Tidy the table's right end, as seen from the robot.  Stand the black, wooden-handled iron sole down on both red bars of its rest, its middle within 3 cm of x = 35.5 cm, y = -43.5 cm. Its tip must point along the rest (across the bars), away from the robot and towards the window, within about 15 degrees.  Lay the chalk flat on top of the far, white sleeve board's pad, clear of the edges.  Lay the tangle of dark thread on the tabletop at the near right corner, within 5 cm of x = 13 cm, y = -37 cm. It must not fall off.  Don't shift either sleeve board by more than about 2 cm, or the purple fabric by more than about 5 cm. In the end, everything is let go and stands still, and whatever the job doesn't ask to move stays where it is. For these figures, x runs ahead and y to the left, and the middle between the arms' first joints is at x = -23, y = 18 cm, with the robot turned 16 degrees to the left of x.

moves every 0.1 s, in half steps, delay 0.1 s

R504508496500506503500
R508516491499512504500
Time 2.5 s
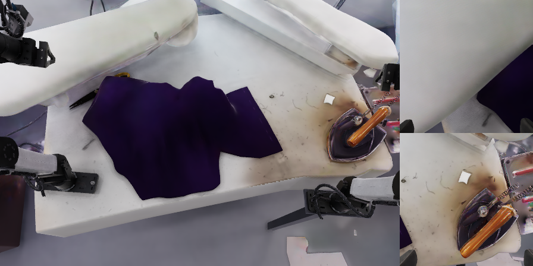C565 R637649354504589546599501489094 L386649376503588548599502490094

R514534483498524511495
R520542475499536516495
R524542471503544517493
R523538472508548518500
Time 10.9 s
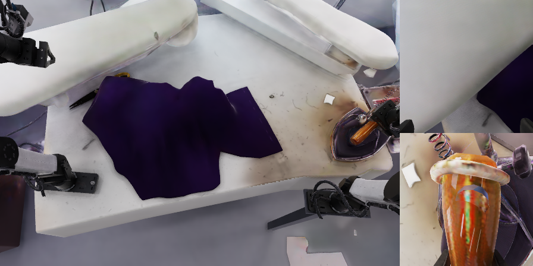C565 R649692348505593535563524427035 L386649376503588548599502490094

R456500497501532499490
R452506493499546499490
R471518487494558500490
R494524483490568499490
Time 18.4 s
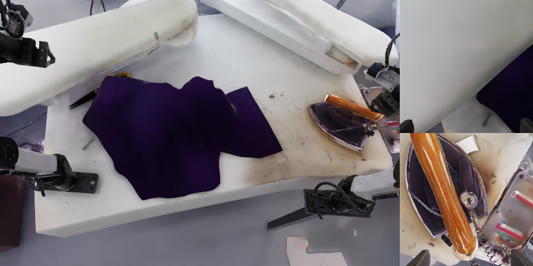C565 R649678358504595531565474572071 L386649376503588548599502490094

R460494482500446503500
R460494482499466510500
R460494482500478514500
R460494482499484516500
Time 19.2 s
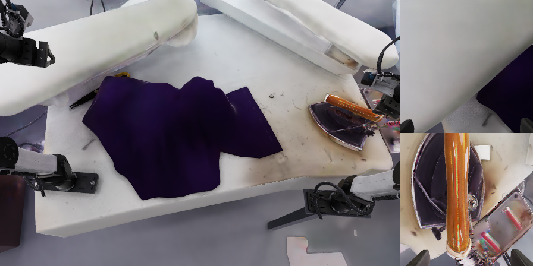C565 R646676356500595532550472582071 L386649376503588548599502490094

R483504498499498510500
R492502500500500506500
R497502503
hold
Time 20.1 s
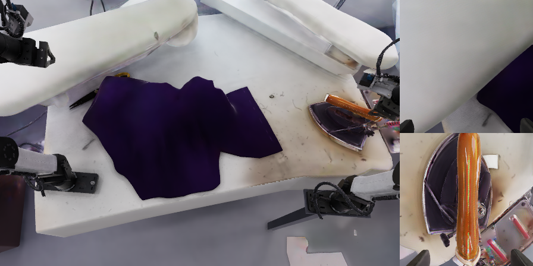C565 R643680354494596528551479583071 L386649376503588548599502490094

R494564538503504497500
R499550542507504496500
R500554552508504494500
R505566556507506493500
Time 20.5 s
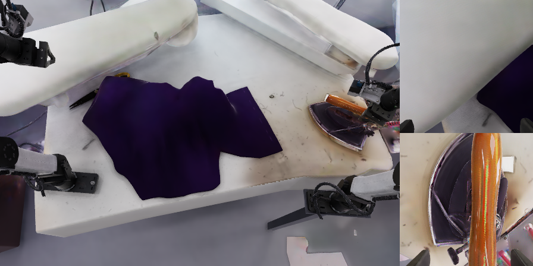C565 R641689356493596528551480583071 L386649376503588548599502490094

R505560551507506493500
R509556546505506491500
R514544546507506490500
R514536541507504490500
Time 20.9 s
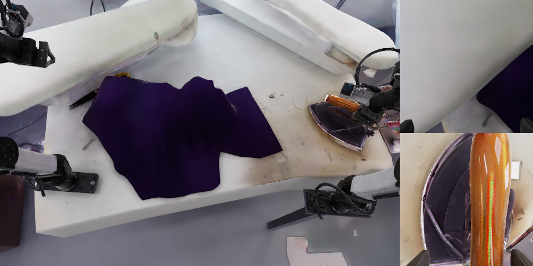C565 R640697360492596528552480583071 L386649376503588548599502490094

R515532533505504491500
R514520526505504491500
R514512524504504490500
R513504518503504491500
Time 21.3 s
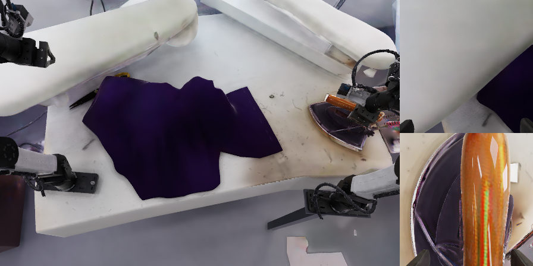C565 R640699361493595530552478582071 L386649376503588548599502490094

R513498512501502493500
R513498512501502493460
R513498512501502493460
R513498512501502493460
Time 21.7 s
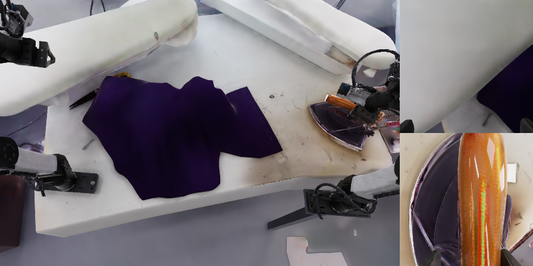C565 R640699363494595532552475582035 L386649376503588548599502490094

R507500504497502494466
R507500504497502494467
R507500504497502494467
R507488504497502494490
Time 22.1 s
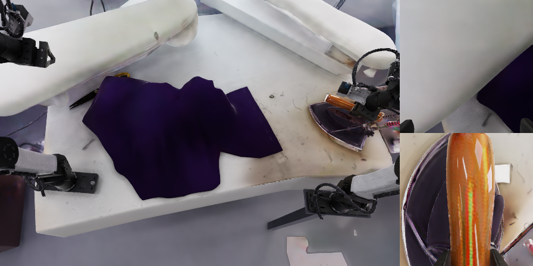C565 R640699363494595532552475582035 L386649376503588548599502490094

R507474504
R507460504
R506448503
R504450501
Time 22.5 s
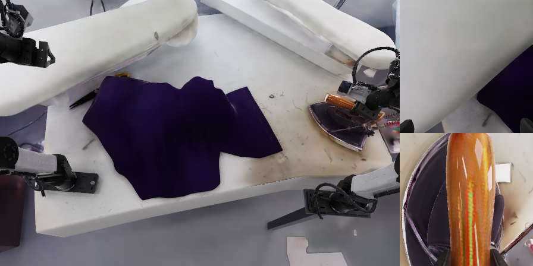C565 R641698363494595529553478582035 L386649376503588548599502490094

R504452501504502496490
R506454508508500494490
R506456511510500495490
R506454517511500494490
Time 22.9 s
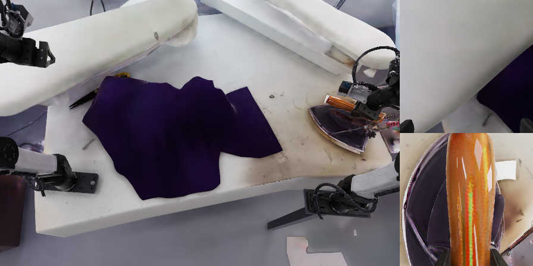C565 R641698360494597523553484583035 L386649376503588548599502490094

R508450527517500494490
R508452527520498494490
R507456531521498495490
R508458535522498494490
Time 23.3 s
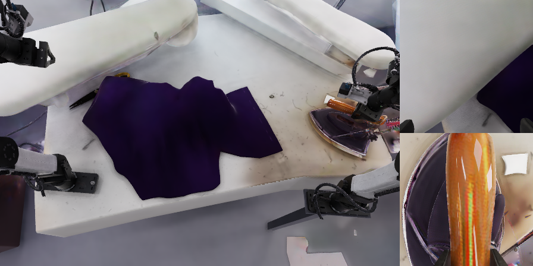C565 R641697359495598520553485583035 L386649376503588548599502490094

R507462534521498495490
R504468528520498496490
R502478521517498497490
R500484514513498498490
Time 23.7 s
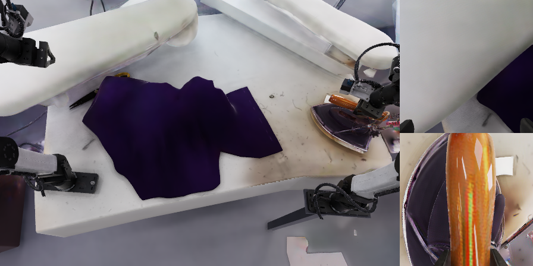C565 R641694361496597525553480582035 L386649376503588548599502490094

R500492511508500500490
R499498510
R497500509
R499502507
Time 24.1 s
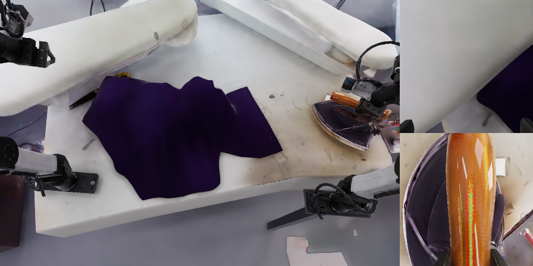C565 R642692362497596528553478582035 L386649376503588548599502490094

R497502506
R499502504
R499504501
hold
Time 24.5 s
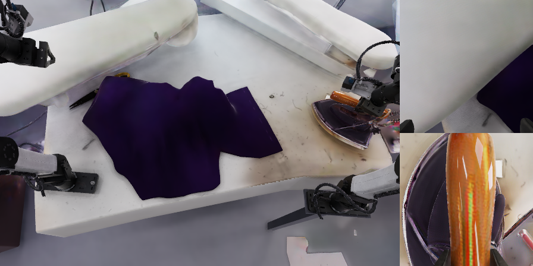C565 R642692363497596529553477582035 L386649376503588548599502490094

R499504499
R499504499
R499504499
R509504514499496501490
R518504531499492501490
R536504553499486501490
R551504577500482500490
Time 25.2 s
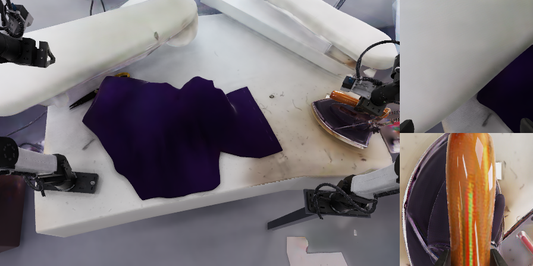C565 R643692367495595529549477584035 L386649376503588548599502490094

R555504573500482500490
R567502563499484499490
R574504553497484500490
R566506540494486500490
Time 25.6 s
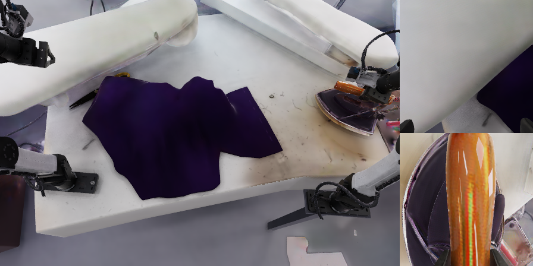C565 R653692379495595532543474586035 L386649376503588548599502490094

R572510526493488502490
R575512510490490505490
R568512500490494507490
R573512489490500507490
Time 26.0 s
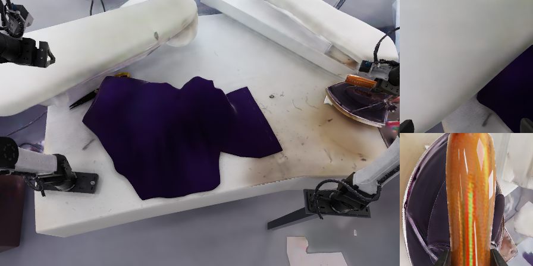C565 R665692383495595532541473587035 L386649376503588548599502490094

R577512479490506507490
R564510475492508509490
R565508465492520509490
R566508458493532510490
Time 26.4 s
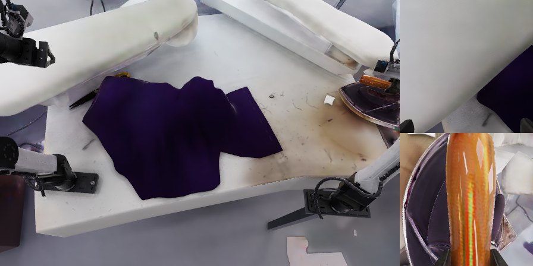C565 R676692381498595532546473585035 L386649376503588548599502490094

R546508466493526510490
R538510468493536510490
R534508469495544509490
R533508471495554509490
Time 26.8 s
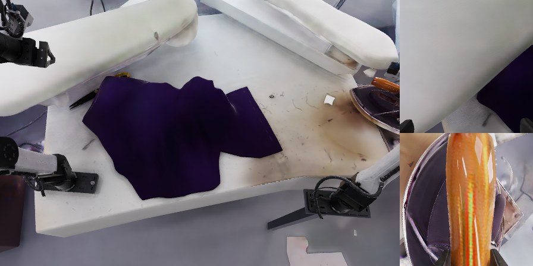C565 R683692376501595531561475575035 L386649376503588548599502490094

R532508472495558506490
R540508475496562504490
R547508476496566502490
R556506487496568499490
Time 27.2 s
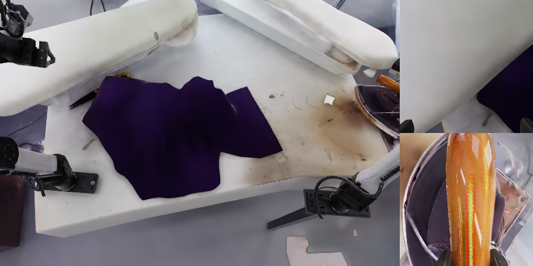C565 R686692376506595530579477557035 L386649376503588548599502490094

R564506496494568497490
R572508505496568496490
R581508510496568496490
R575514504496558496490
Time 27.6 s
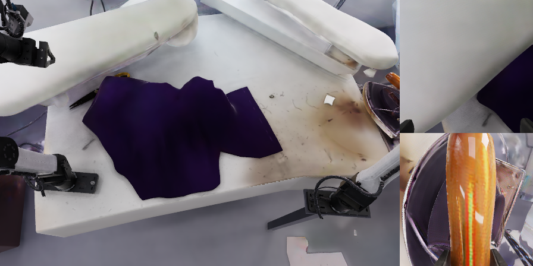C565 R692693378513595527592478533035 L386649376503588548599502490094

R565520495494548495490
R548528484493534496490
R538534480491524495490
R535528483491516495490
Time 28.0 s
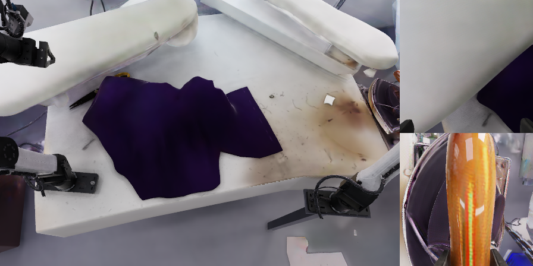C565 R695695379516595526595479521035 L386649376503588548599502490094

R533534485493512493490
R532540483491510495490
R529546483490510493490
R526548481488510495490
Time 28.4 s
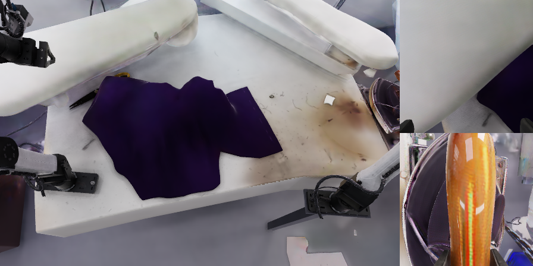C565 R696695380517595527595477520035 L386649376503588548599502490094

R528550479488510495490
R525550479490510496490
R526544481490510496490
R528538482491510495490
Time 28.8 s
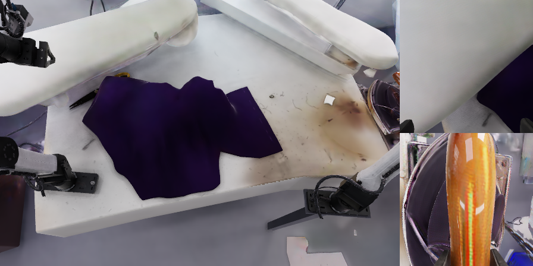C565 R696698379516595526595478520035 L386649376503588548599502490094

R528536482490510493490
R529536481490510493490
R529536481490510493490
R528536482491510495490
R525534482491508495490
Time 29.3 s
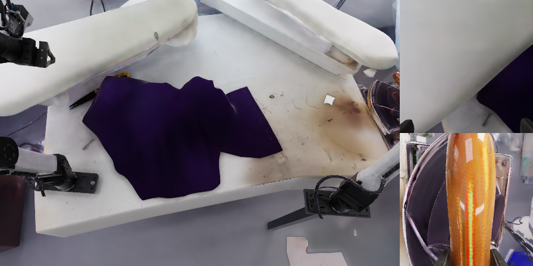C565 R696698379517595526596478519035 L386649376503588548599502490094

R523534484490506496490
R521532481490506496490
R516530480489504498490
R513530480489502498490
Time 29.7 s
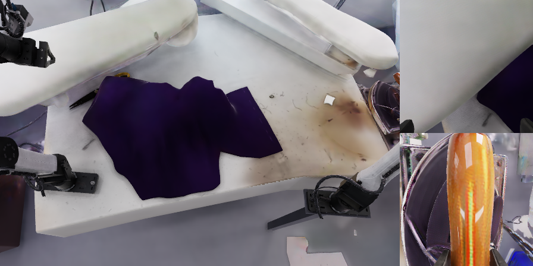C565 R697698380518594527596476517035 L386649376503588548599502490094

R511528480487502499490
R511528480487502499490
R509528481487502499490
R507522487487502499529
R504518493487502499529
R498500490489502500525
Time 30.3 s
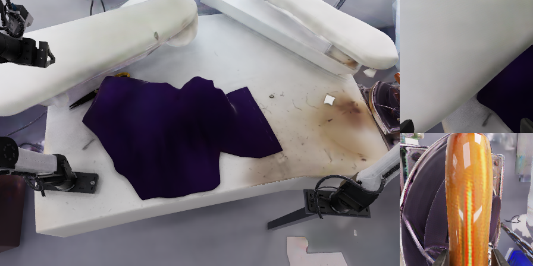C565 R701697380525593528594470515063 L386649376503588548599502490094

R468490484486498512500
R455456475488498513500
R442422468488498516500
R406410469489498517500
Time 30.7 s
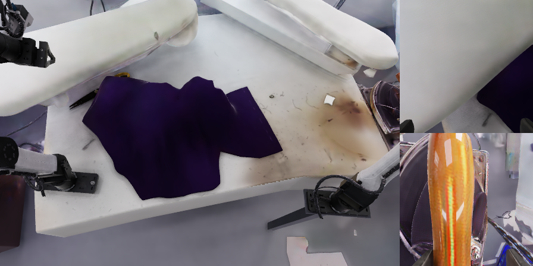C565 R702695379527593525594469515063 L386649376503588548599502490094

R373402472492496517500
R375426473492496517500
R349460477488494527500
R336500476483496533500
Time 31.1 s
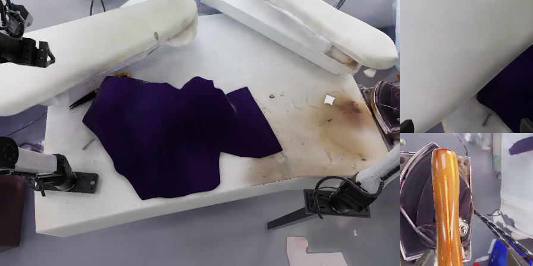C565 R698678380536588531590459512063 L386649376503588548599502490094

R355530468479496538500
R346534463476498538500
R373528458477498536500
R361526458480504536500
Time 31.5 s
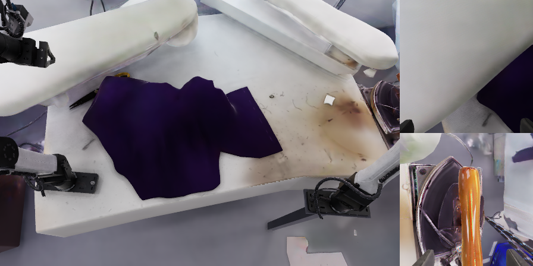C565 R687678382535589530591461511063 L386649376503588548599502490094

R343526463483506536500
R357528460481506535500
R356526464483508533500
R385526459481506532500
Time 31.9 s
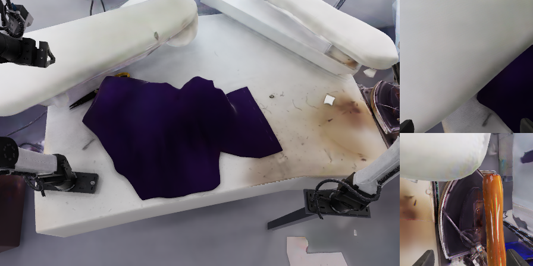C565 R676678384533589531593463507063 L386649376503588548599502490094

R374536459484514532495
R360540462486518533495
R345542467488524533500
R345542473493530531500
